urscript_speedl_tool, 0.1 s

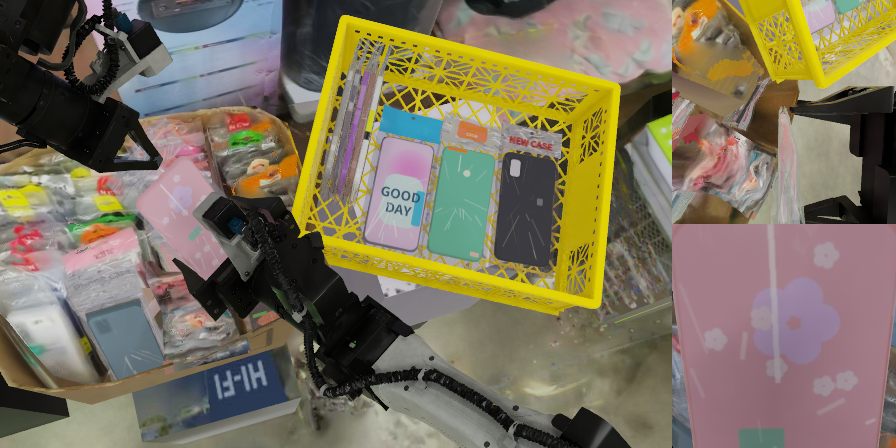R -80 774 231, -71 39 58, 63 1 77, 94. L -139 686 285, 63 77 -7, 65 -57 -50, 1. Camera 928, 8 95 30, 100 -8 0

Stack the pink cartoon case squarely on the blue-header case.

speedl(in_tool([-0.005, -0.001, 0.033, 0.00, 0.00, 0.00]), a=5) # right
rq_move(0) # right
speedl(in_tool([0.001, -0.003, -0.004, 0.00, 0.00, 0.00]), a=5) # left
rq_move(255) # left
